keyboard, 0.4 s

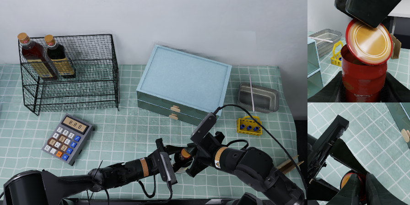R 114 660 165, -43 83 37, 66 1 75, 7. L 113 731 163, 94 17 31, 31 0 -95, 30. Camera 937, 1 90 43, 100 -1 0

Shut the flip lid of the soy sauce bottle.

R> d7 f11 s3 k2 l3 L> d1 s2 i1 e1 x30
